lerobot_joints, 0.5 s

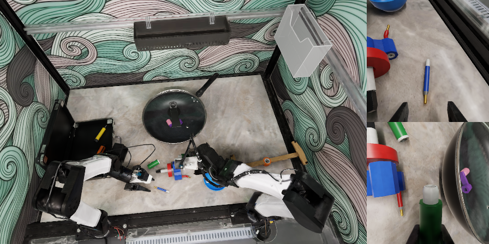R joints 48 71 28 1 6 -49, 238 -70 95, 58 47 -66, 78 -11 62, 20. L joints -17 92 33 -33 54 94, 148 114 41, -27 -76 -58, -94 34 -1, 42. Camera -116 -31 968, 52 -2 -86, -9 -100 -3
{"right_j1.pos": 47.9, "right_j2.pos": 71.5, "right_j3.pos": 28.1, "right_j4.pos": 1.1, "right_j5.pos": 6.0, "right_j6.pos": -48.7, "right_grip.pos": 21, "left_j1.pos": -17.5, "left_j2.pos": 92.4, "left_j3.pos": 33.1, "left_j4.pos": -33.5, "left_j5.pos": 54.0, "left_j6.pos": 94.2, "left_grip.pos": 46}

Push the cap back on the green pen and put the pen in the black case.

{"right_j1.pos": 47.9, "right_j2.pos": 71.5, "right_j3.pos": 28.1, "right_j4.pos": 1.1, "right_j5.pos": 6.0, "right_j6.pos": -48.7, "right_grip.pos": 0, "left_j1.pos": -8.4, "left_j2.pos": 84.6, "left_j3.pos": 33.8, "left_j4.pos": -28.9, "left_j5.pos": 50.6, "left_j6.pos": 76.1, "left_grip.pos": 45}
